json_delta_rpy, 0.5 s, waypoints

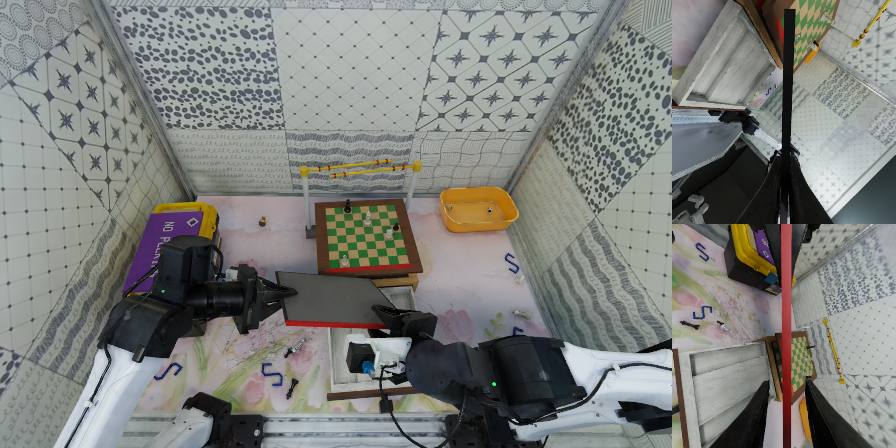R 122 -25 348, 69 55 -47, 64 -17 75, 35. L 173 129 338, 27 -86 -43, 64 -17 75, 6. Camera -99 49 879, 63 -1 -78, 0 -100 1

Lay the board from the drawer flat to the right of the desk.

{"right": {"position": {"x": -0.4, "y": 1.4, "z": -0.1}, "rotation": {"roll": 0.2, "pitch": 0.0, "yaw": 0.1}, "grip": 0.00}, "left": {"position": {"x": 0.4, "y": 0.2, "z": -0.1}, "rotation": {"roll": 0.0, "pitch": 0.3, "yaw": 0.2}, "grip": 0.00}}
